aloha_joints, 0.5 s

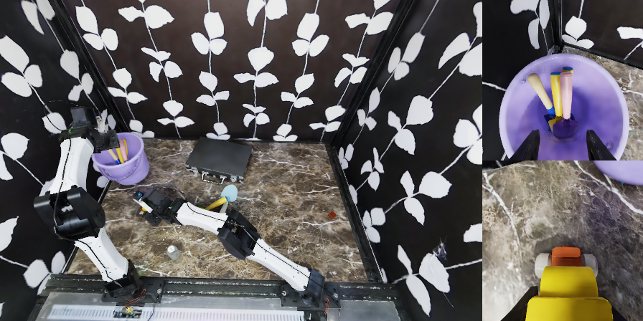R joints 66 157 139 -25 0 0, 287 323 27, 30 66 -69, 91 -42 -1, 51. L joints 19 108 109 -49 -1 0, 478 475 248, 62 22 -75, 34 -94 0, 47. Camera -124 -55 875, 64 0 -77, 2 -100 2
[0.325, 1.882, 1.898, -0.862, -0.009, -0.001, 0.51, 1.146, 2.749, 2.428, -0.439, 0.005, -0.002, 0.55]

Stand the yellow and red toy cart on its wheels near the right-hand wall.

[0.322, 1.851, 1.884, -0.850, 0.001, -0.002, 0.52, 1.142, 2.767, 2.459, -0.457, 0.000, -0.011, 0.38]
